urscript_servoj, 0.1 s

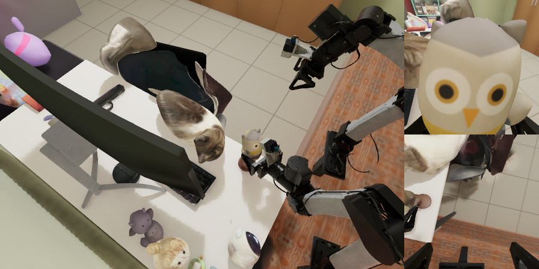R joints -12 78 96 -84 -6 -12, 273 -272 297, 43 1 -90, 2 -100 -1, 95. L joints -46 98 28 58 -14 -4, 327 -51 119, 83 -51 -22, -52 -85 1, 85. Camera 354 380 852, 20 -49 -85, -93 -37 0
servoj([-0.2077, 1.3537, 1.6842, -1.4736, -0.0985, -0.2109]) # right
rq_move(0) # right
servoj([-0.8012, 1.7177, 0.4852, 1.0043, -0.2412, -0.0721]) # left
rq_move(27) # left

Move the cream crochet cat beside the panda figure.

servoj([-0.7994, 1.7248, 0.4750, 0.9579, -0.2392, -0.0725]) # left
rq_move(26) # left
